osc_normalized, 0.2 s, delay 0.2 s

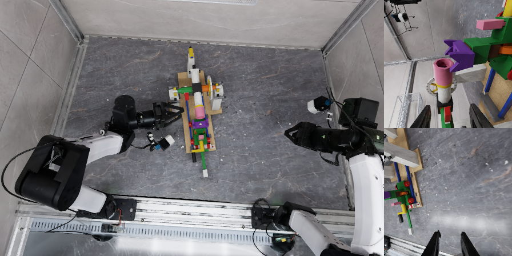R 252 -286 198, 37 36 -85, -6 -91 -41, 27. L 323 72 146, 31 -94 -16, 1 17 -99, 45. Camera 23 20 829, 34 1 -94, 6 -100 1

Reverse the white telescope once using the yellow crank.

[0.000, 0.000, 0.000, 0.000, 0.000, 0.000, 0.43, 0.012, -0.031, -0.008, 0.003, -0.002, 0.002, 0.02]
